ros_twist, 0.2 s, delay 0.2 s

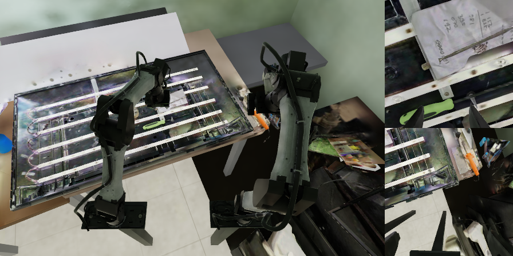R 273 -274 296, 43 0 -90, 2 -100 1, 92. L 450 90 72, 17 -6 -98, -1 -100 6, 48. Camera -171 -22 881, 53 -3 -85, -1 -100 2

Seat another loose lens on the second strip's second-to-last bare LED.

right_twist: {linear: {x: 0.000, y: 0.000, z: 0.000}, angular: {x: 0.00, y: 0.00, z: 0.00}}
right_gripper: {position: 0.092}
left_twist: {linear: {x: 0.014, y: 0.099, z: 0.002}, angular: {x: 0.00, y: 0.06, z: 0.25}}
left_gripper: {position: 0.053}
